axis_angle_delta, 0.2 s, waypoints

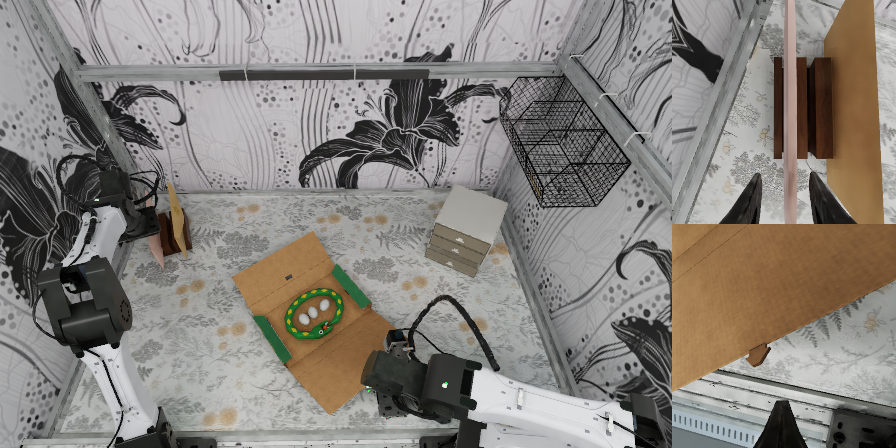R 92 -147 112, 24 18 -95, 13 -98 -15, 0. L 508 461 128, 48 17 -86, 35 -93 1, 35. Camera -117 -38 910, 63 0 -78, -1 -100 0

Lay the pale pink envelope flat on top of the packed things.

left position: -0.1 -0.1 -1.1; rotation: -0.55 0.41 -0.73 1.2; gripper: 3.6
